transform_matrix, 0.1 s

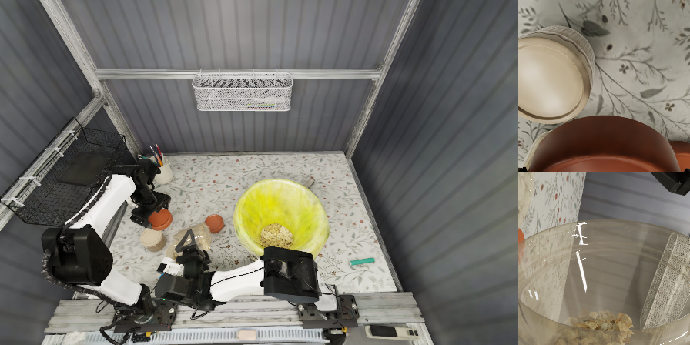R 180 137 173, 98 15 -14, 11 24 96, 84. L 283 297 153, -1 0 -100, 91 -42 -1, 84. Camera -130 -71 883, 65 -1 -76, -2 -100 0
right matrix: -0.176 0.105 0.979 0.180 0.959 0.244 0.146 0.137 -0.223 0.964 -0.144 0.173; gripper: 0.084
left matrix: 0.420 0.908 -0.006 0.283 0.908 -0.420 0.001 0.297 -0.002 -0.006 -1.000 0.153; gripper: 0.084

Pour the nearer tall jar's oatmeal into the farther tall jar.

right matrix: -0.176 0.073 0.982 0.180 0.934 0.328 0.143 0.144 -0.312 0.942 -0.126 0.191; gripper: 0.071
left matrix: 0.420 0.908 -0.004 0.283 0.908 -0.420 0.001 0.297 -0.001 -0.004 -1.000 0.153; gripper: 0.070
